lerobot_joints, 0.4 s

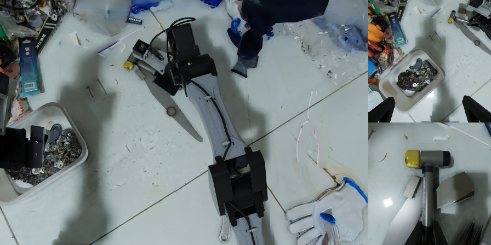R joints 25 149 134 -49 -19 -40, 524 73 27, 24 47 -85, 92 -38 5, 15. L joints 12 77 98 -83 6 12, 280 273 299, 46 0 -89, -2 -100 -1, 92. Camera 188 -31 887, 24 3 -97, 12 -99 0
{"right_j1.pos": 24.9, "right_j2.pos": 149.5, "right_j3.pos": 134.1, "right_j4.pos": -48.6, "right_j5.pos": -18.8, "right_j6.pos": -40.1, "right_grip.pos": 16, "left_j1.pos": 11.9, "left_j2.pos": 77.0, "left_j3.pos": 98.3, "left_j4.pos": -83.5, "left_j5.pos": 6.1, "left_j6.pos": 11.7, "left_grip.pos": 100}

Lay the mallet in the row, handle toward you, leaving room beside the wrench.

{"right_j1.pos": 24.9, "right_j2.pos": 146.4, "right_j3.pos": 135.3, "right_j4.pos": -50.9, "right_j5.pos": -19.1, "right_j6.pos": -40.0, "right_grip.pos": 0, "left_j1.pos": 11.9, "left_j2.pos": 77.0, "left_j3.pos": 98.3, "left_j4.pos": -83.5, "left_j5.pos": 6.1, "left_j6.pos": 11.7, "left_grip.pos": 100}
